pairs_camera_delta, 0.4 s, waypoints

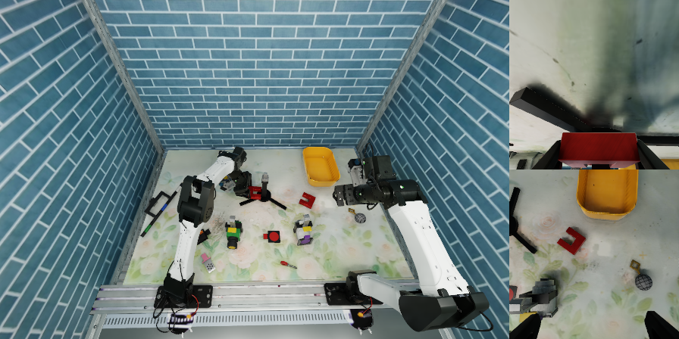R 332 89 743, -7 15 99, 99 -9 8, 92. L -25 105 998, 41 61 68, 7 -76 64, 62. Camera 877, 1 -64 -77

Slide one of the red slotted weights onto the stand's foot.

R: position x=+0 y=+0 z=+0 rotation rx=+0.0 ry=+0.0 rz=+0.1 | L: position x=+5 y=-1 z=+2 rotation rx=+1.6 ry=-1.0 rz=+1.1 grip=-41
